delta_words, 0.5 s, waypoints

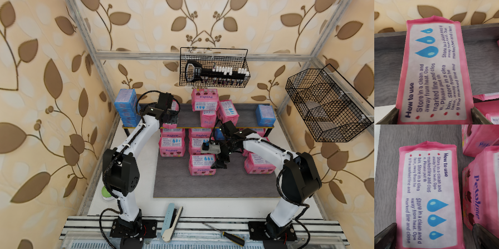R 128 772 416, -53 84 -1, 0 1 100, 92. L -96 658 607, 7 73 68, 99 1 -11, 67. Camera 882, 0 77 64, 100 0 0

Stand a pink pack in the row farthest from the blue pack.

R right 2 up 26 near 3 tipaway 1 tipright 1 open 1 L up 21 near 6 tipaway 2 tipright 1 close 40
